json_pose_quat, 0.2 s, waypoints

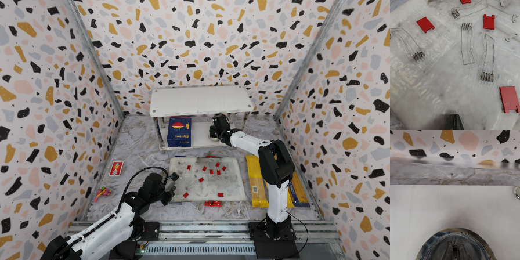R 520 -87 129, 79 6 -62, 9 -100 1, 5. L 179 147 59, 47 -55 -69, -75 -66 0, 0. Camera -127 57 864, 65 -2 -76, -1 -100 1
{"right": {"position": [0.520, -0.087, 0.129], "rotation": [0.015, -0.898, -0.042, -0.438], "gripper": 0.005}, "left": {"position": [0.179, 0.147, 0.059], "rotation": [0.165, 0.837, -0.379, 0.359], "gripper": 0.000}}

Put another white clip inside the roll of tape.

{"right": {"position": [0.507, -0.094, 0.113], "rotation": [-0.003, -0.915, -0.051, -0.400], "gripper": 0.002}, "left": {"position": [0.178, 0.149, 0.057], "rotation": [0.161, 0.840, -0.379, 0.354]}}
